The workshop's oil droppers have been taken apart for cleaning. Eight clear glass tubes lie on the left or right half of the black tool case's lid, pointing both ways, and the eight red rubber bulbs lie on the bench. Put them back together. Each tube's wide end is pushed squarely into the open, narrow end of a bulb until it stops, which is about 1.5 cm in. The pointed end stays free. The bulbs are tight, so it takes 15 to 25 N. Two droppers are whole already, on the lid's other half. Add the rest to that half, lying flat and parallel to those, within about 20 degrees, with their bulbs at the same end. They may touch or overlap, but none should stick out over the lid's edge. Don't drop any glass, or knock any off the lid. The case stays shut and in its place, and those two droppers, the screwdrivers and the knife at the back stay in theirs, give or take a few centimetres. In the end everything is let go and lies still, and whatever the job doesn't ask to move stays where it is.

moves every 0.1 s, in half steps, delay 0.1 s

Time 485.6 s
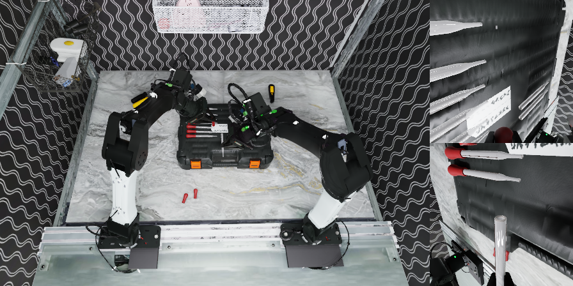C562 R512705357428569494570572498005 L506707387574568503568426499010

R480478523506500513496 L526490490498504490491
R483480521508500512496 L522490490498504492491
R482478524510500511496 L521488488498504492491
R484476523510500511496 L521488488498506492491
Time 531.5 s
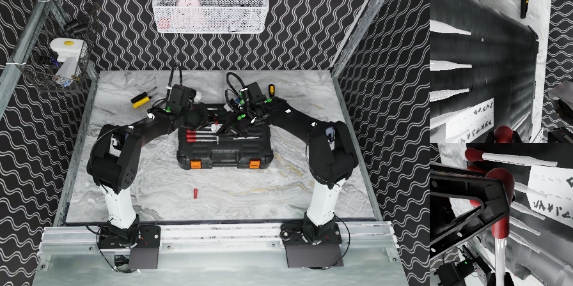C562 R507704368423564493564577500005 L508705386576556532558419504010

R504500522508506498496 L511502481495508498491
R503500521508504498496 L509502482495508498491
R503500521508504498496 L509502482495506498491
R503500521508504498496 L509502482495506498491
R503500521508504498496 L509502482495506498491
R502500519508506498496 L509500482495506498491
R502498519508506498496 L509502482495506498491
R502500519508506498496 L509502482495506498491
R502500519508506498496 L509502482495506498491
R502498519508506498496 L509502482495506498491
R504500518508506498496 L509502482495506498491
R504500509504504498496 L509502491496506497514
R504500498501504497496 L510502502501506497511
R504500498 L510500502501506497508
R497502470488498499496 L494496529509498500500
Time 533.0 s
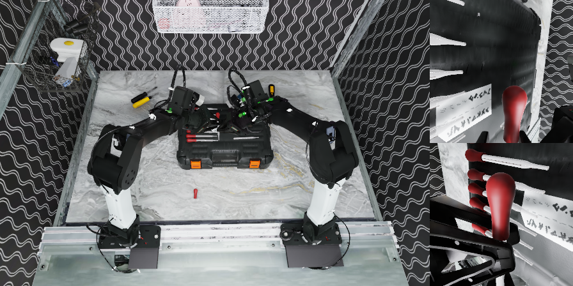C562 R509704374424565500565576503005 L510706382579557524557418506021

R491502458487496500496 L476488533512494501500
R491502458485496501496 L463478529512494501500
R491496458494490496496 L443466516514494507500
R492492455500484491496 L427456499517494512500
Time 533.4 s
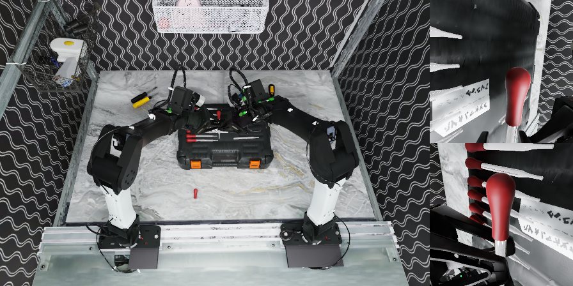C562 R509704375424565502565576503005 L509705380580556522557418506021

R495490456509478487496 L426466479521494521508
R495486452512472483496 L434474471527494529508
R493492439509470481496 L439484478531492534505
R494498430507468477496 L441496482533490542500
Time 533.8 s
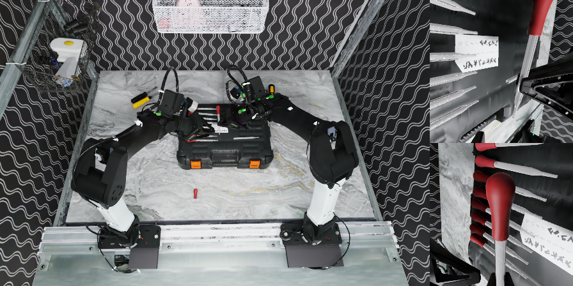C562 R509702378427568508568572516005 L502701368577562518562422505027

R496504427505466473496 L445504482535490547500
R499506428502468475496 L450506497536490543500
R499506428502466475496 L446506497535490547500
R500512425502464472496 L444506498536490549500
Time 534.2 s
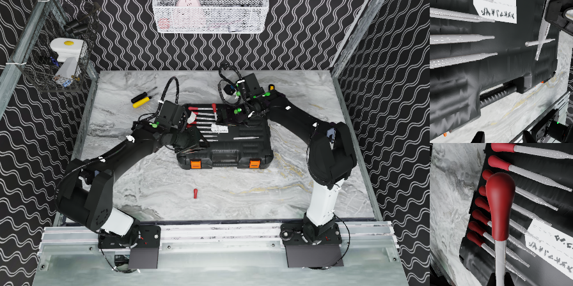C562 R507700378432572510571563531005 L498702356568571518573431498027

R500516425497470475496 L451502510536488543500
R499522423498466472496 L450500506535488546500
R502524424500464467496 L448502502536488549500
R504524428495468471496 L453500513533488542500
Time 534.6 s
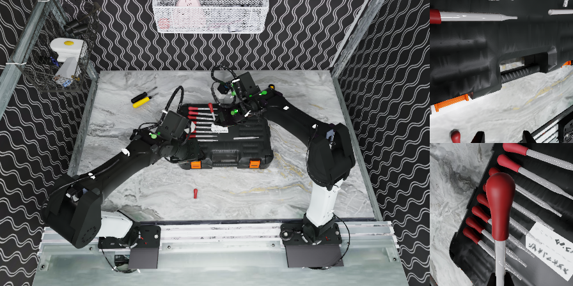C562 R506698377438577513572550548005 L493704345553582519585448490027

R501528427495466469496 L451498508534488544500
R505538425495464465496 L449498504535488546500
R505542427490468469496 L455496512532488540500
R505544425489466468496 L454500506532488540500
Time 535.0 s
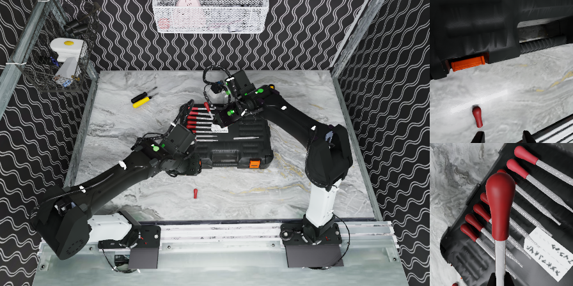C562 R504695376444581516570536561005 L490706334539590520592465482027

R507546426490464465496 L452506507533486542500
R506544429489468468496 L460506508533486538500
R505544425490464465496 L462516513532486536500
R506544424489462463496 L465528519535484537500
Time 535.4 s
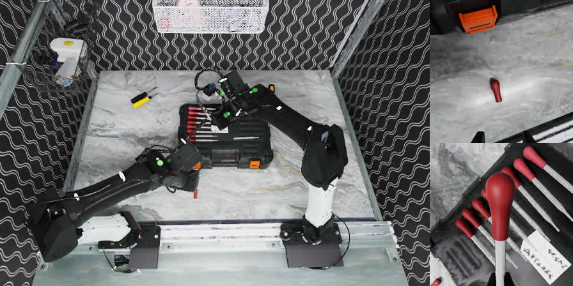C562 R503696376451585518566523572005 L485709324523595521595483475027

R508542428486466465496 L470526530534482530500
R511544424488464461496 L481532540532484527500
R512544422489460459496 L489536556533484522500
R511544420491454453496 L497534563533486518500
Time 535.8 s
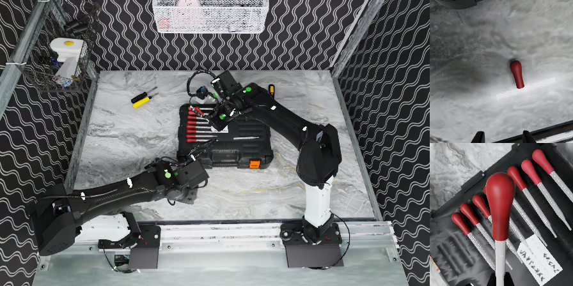C562 R502696375458589520558510581005 L480717318507597523596499473027

R509544421490452451496 L506526565534488511500
R514546423490452450496 L514504568534488502500
R518548421489452448496 L517490569534488497500
R520548420488450446496 L515484566533488495500
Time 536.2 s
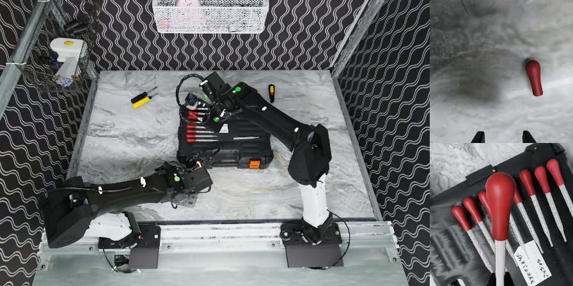C562 R499696374468592522543493590005 L479723318500597524596507473027

R520548420485450445496 L513484565531488496500
R519548418484450443496 L512484563530488497500
R522548419482450442496 L512484563530488497500
R527554417478460448496 L511484557528490498500
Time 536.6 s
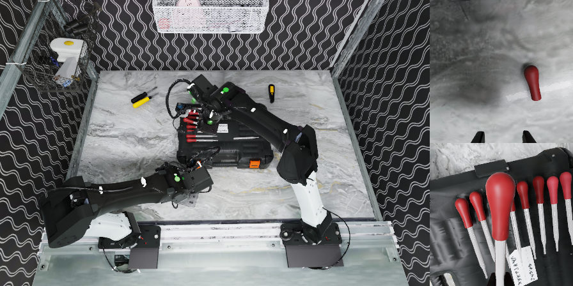C562 R496697373480595524522480596005 L479723319500597526596507474027

R531558419475470456496 L510484549526492499500
R535558419471480463496 L507484539522494499500
R531556426471484467496 L505486529515496499500
R528552427470486470496 L502488519509498500500
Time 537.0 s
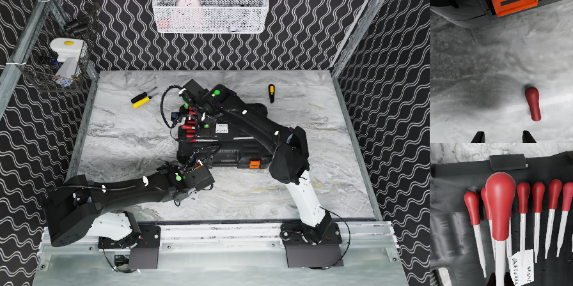C562 R496700372488596524509477597005 L480722324499594534597509477027

R526550428469488471496 L502492510
R526548428467490471496
R527548426466492470496 L498502496
R531544424467492471496 L497502495
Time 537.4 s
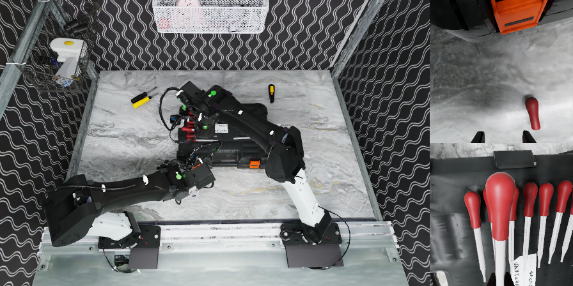C562 R495703372491597522506478597005 L481721326499593537597509479027

R532540423468492473496 L497502495
R532534423468492475496 L498502496
R531530424471494476496 L498502496
R530530426472494478496
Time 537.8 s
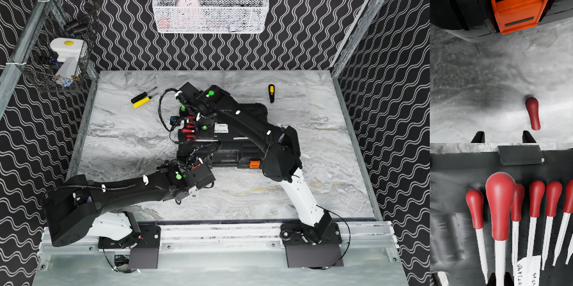C562 R495704372493598521505480598005 L481721326499593537597509479027

R528532427472494478496
R528530432473494480496
R531528444475496481496
R533522458479498483496
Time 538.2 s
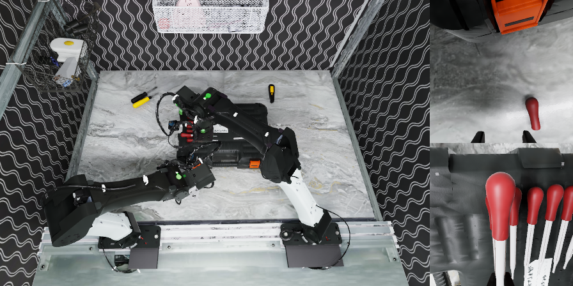C562 R495705368495598518502482598005 L481721326499593537597509479027

R529512473485500487496
R521504484491500491496
R514500491496500495496
R507500497
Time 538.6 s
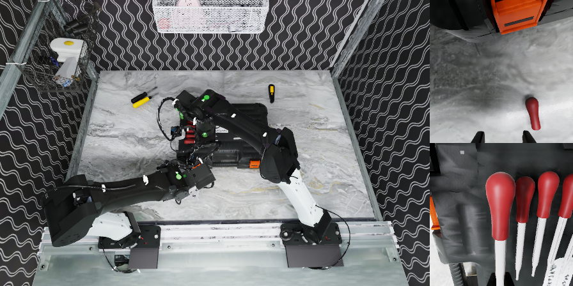C562 R498708363501600510500490600005 L481721326499593537597509479028

hold
R502496504
R500494504
R500494504
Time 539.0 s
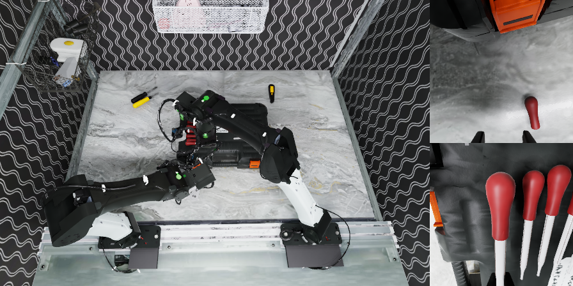C562 R499709362503600508500492600005 L481721326499593537597509478028

R497492504
R497492504
R495492504
R497492504
R497492504
R497500504
R497510504
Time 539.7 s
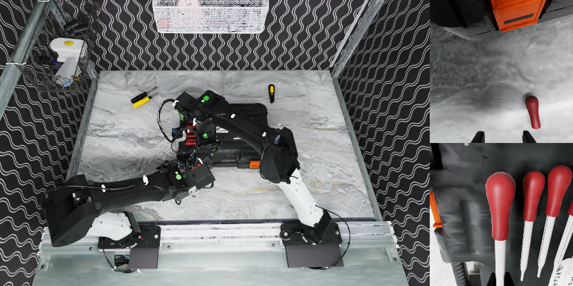C562 R499709362503600508500492600005 L481721326499593537597509478028

R499516503
R498516505
R497508508
R494502511504500505496
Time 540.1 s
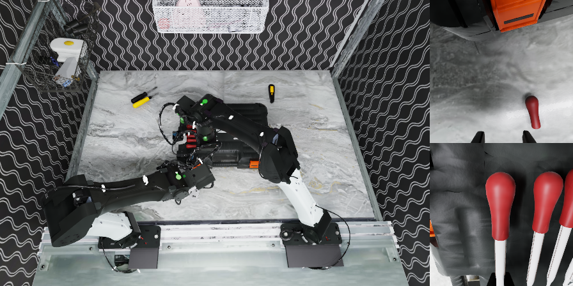C562 R499714362504600507500493600005 L481721326499593537597509478028

R493498514504500505496
R496500515
R497502517
R498504519
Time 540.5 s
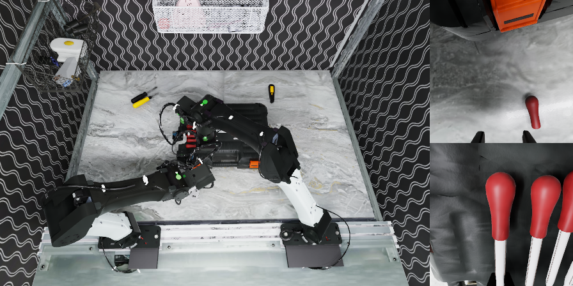C562 R499714363503600508500492600005 L481721326499593537597509478028

R500506513
R498508510
R496508506
R495508504
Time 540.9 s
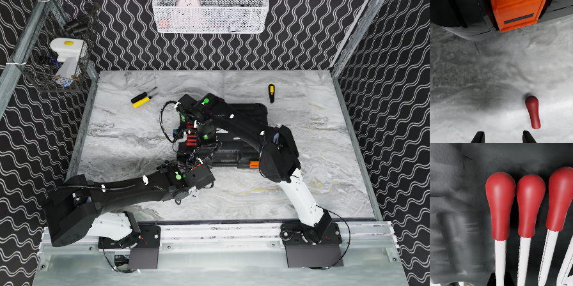C562 R499714364502600509501491600005 L481721326499593537597509478028

R497508504
R499508503
R499508503
R499508503
R499508503
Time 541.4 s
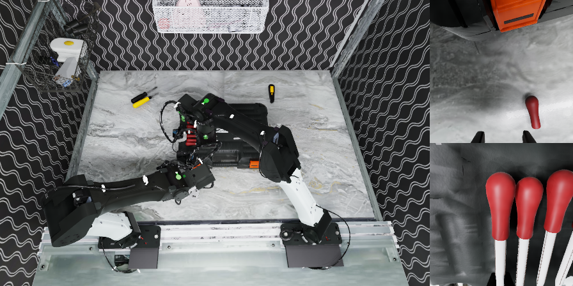C562 R499714365501600509501491600005 L481721326499593537597509478028

R499508503
R499508503
R499506503
hold
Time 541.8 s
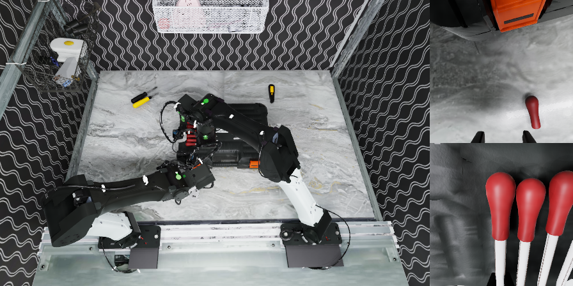C562 R498715365502600509500491600005 L481721326499593537597509478028

hold
hold
hold
R502500499500500500514 L511502499
R502498499500500500509 L521502501
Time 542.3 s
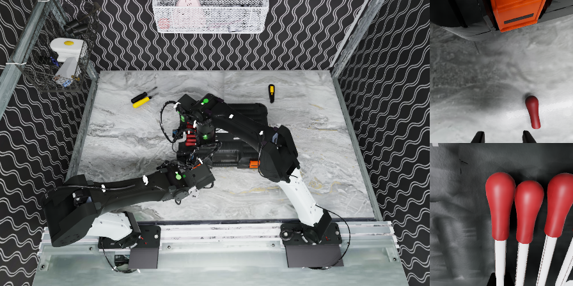C562 R498715365502600509500491600005 L481721326499593537597509478028

R502494499500500500507 L532506503
R502492499 L544504504
R503478496503500501500 L547500507
R506464493504500505500 L544496508505498496500
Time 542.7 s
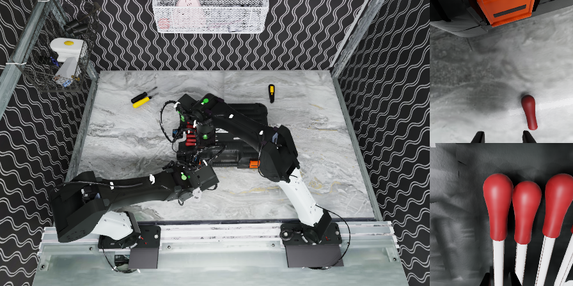C562 R498715365501600509500491600014 L483723325497594535597511477028

R521438492504500505500 L530494508505496496500
R535414490505500506500 L521494508
R533414491505498506500 L515492508
R557424495503498505506 L515494508
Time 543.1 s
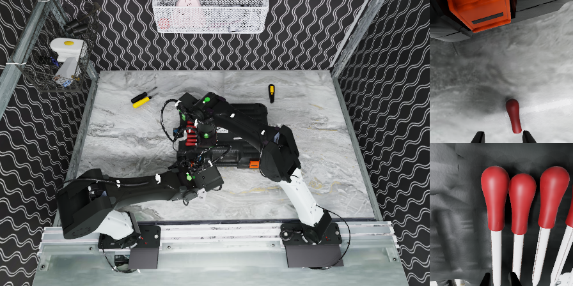C562 R500712366501599510501490599014 L486723325499593536597509478028

R577446499497496504506 L513494509
R590464500494494501500 L515494508
R589470507495492503500 L510494507
R583470507495490504500 L504496505
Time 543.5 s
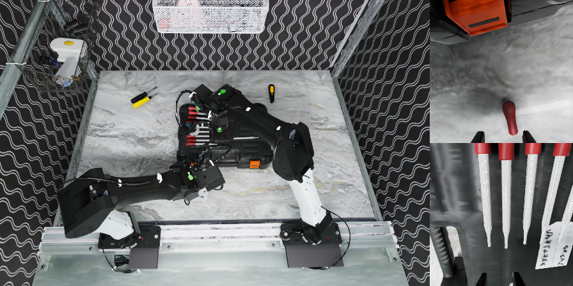C562 R510708367502600508501492600020 L487723325499593536597509478028

R573472505494488505500
R566474504494488505500
R561476502494488505500
R556478496495490504500
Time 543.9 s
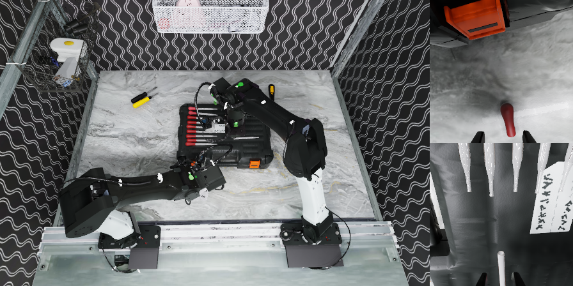C562 R525708371503600503499497600020 L488722326499593537597509479028

R535474490496490506500
R528472489498492505500
R524472491499492507500
R527472487498494505500
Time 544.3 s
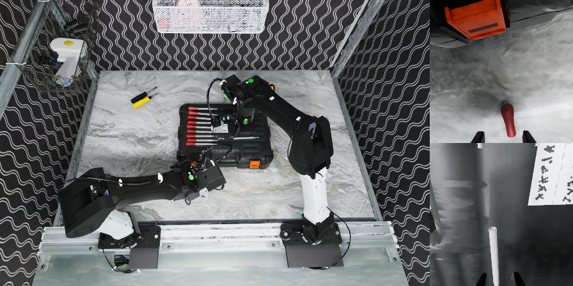C562 R532709373504600500498500600020 L488722326499593537597509479028

R525472486498494505500
R521472488500496504500
R520472486498496505500
R519472484498496505500
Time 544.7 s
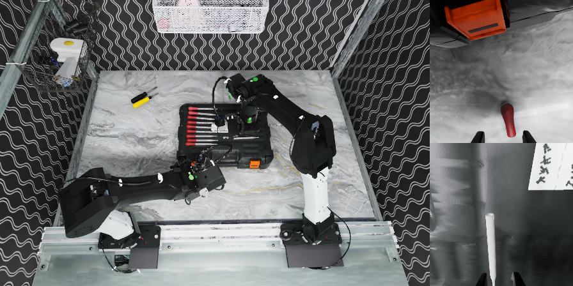C562 R535709374504600499496501600020 L488722326499593537597509479028

R521472484498496505500
R518472483
R510472480
R504472480
